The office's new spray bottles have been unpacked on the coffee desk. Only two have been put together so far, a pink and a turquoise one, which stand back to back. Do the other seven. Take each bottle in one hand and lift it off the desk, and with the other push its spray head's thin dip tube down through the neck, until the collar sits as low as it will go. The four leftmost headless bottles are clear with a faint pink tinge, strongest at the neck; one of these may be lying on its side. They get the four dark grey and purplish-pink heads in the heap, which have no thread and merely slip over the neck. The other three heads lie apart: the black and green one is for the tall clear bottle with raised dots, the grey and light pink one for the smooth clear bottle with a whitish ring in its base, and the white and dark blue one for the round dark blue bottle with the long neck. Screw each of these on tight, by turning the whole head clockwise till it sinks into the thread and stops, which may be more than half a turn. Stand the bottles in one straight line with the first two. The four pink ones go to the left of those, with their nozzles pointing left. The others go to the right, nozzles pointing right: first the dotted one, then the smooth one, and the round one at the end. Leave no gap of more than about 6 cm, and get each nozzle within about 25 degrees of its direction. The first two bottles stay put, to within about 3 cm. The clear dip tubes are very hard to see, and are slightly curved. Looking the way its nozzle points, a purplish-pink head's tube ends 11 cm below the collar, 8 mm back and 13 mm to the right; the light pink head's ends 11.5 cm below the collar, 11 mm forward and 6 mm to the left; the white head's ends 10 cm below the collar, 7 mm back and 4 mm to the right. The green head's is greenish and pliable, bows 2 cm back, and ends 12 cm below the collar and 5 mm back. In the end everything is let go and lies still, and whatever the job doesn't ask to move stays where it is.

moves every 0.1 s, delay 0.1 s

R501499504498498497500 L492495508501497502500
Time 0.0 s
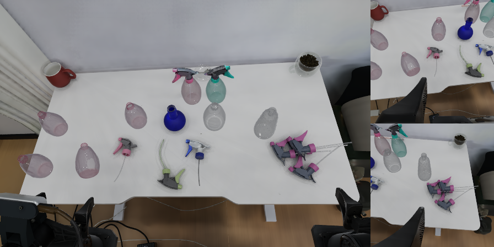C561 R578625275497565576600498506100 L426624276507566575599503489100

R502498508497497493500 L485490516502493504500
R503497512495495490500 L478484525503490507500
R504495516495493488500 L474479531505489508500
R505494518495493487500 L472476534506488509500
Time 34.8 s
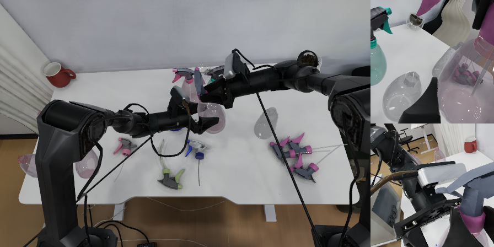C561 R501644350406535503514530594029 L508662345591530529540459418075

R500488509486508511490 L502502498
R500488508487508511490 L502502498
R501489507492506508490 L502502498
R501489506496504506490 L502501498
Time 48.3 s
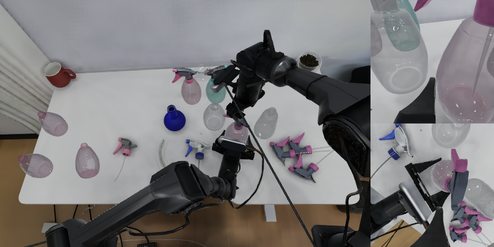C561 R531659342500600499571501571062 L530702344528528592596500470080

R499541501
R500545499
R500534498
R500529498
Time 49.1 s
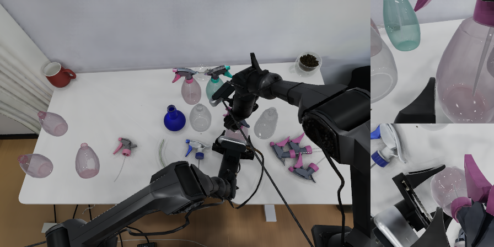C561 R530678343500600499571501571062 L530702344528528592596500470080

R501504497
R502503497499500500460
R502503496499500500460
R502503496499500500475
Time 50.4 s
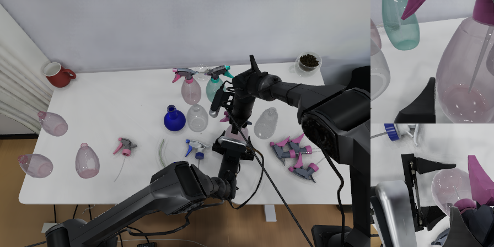C561 R530679342500600500532500595029 L530702344529529591595501470080

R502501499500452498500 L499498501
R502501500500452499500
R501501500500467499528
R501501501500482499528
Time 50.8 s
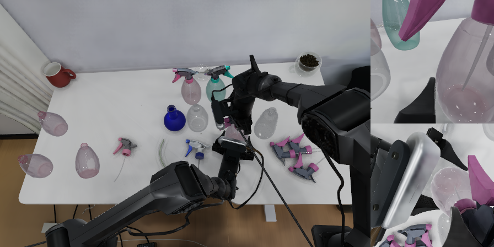C561 R530679343500600500479500598034 L530702344529529591595500470080

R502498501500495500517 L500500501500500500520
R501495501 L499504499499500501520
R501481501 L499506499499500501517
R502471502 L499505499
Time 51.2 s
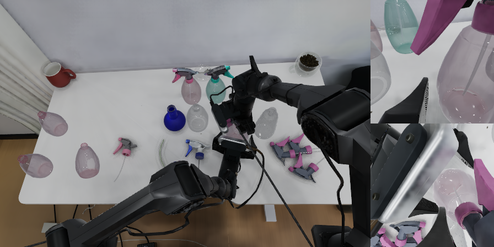C561 R530680342501600499470501596056 L530700344528527592596499471098

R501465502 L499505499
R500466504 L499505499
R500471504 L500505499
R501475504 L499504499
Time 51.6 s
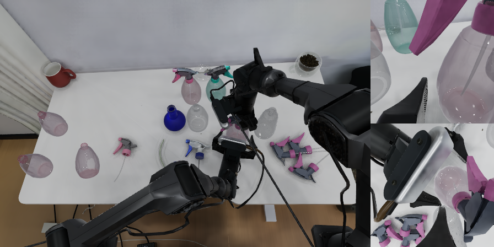C561 R530672342501600499470501595056 L530700344528527592596499471099

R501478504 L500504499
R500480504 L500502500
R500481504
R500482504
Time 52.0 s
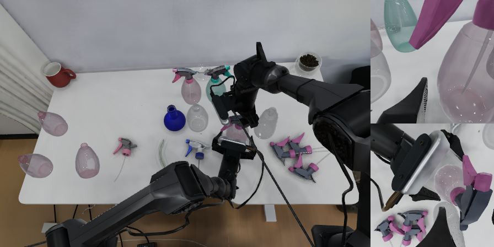C561 R530667342501600498470502595056 L530701344528527592596500471099

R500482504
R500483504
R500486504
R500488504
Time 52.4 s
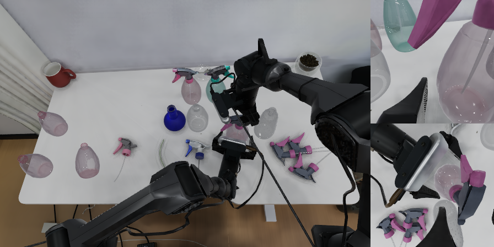C561 R530665342501600498470502595056 L530701344529528592596499470099

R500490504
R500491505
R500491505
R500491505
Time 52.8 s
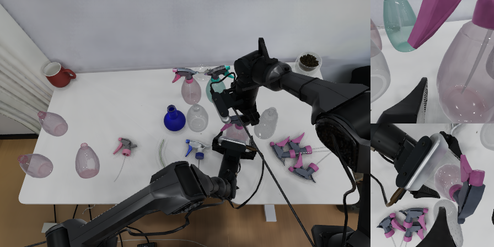C561 R530664342501600498470502595056 L530701344529528592596499470099

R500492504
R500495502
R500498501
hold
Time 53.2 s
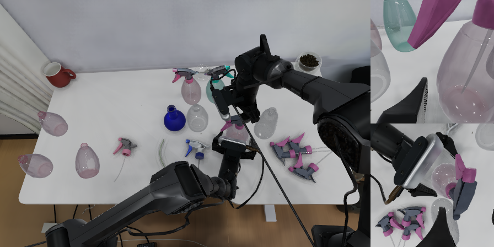C561 R530662343501600500470500595056 L530701344529528592596499470099

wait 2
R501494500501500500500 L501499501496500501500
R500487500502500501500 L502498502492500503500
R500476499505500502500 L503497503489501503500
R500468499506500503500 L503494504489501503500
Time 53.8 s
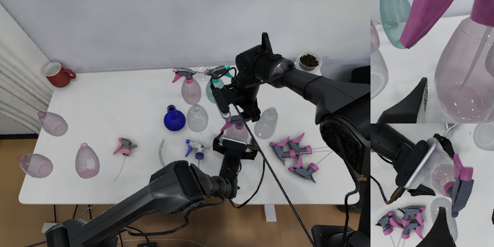C561 R530659343500600501470499595056 L531702344528533590595500470099

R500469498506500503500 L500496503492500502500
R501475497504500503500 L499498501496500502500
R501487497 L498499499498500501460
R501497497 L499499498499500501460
